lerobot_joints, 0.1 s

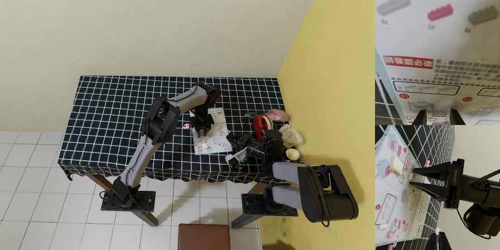R joints 6 69 6 40 -47 -109, 247 -127 97, 55 79 -27, 16 22 96, 4. L joints -39 140 118 -79 14 -51, 308 -15 16, -29 -6 -95, 23 -97 -1, 26. Camera -174 30 879, 52 2 -85, 3 -100 -1
{"right_j1.pos": 5.6, "right_j2.pos": 69.4, "right_j3.pos": 5.8, "right_j4.pos": 39.5, "right_j5.pos": -47.0, "right_j6.pos": -108.6, "right_grip.pos": 4, "left_j1.pos": -38.7, "left_j2.pos": 139.5, "left_j3.pos": 117.9, "left_j4.pos": -78.9, "left_j5.pos": 13.8, "left_j6.pos": -51.1, "left_grip.pos": 28}

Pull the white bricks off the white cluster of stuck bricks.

{"right_j1.pos": 5.6, "right_j2.pos": 69.3, "right_j3.pos": 5.8, "right_j4.pos": 39.5, "right_j5.pos": -47.0, "right_j6.pos": -108.6, "right_grip.pos": 2, "left_j1.pos": -38.7, "left_j2.pos": 138.8, "left_j3.pos": 122.6, "left_j4.pos": -84.3, "left_j5.pos": 13.9, "left_j6.pos": -51.0, "left_grip.pos": 28}
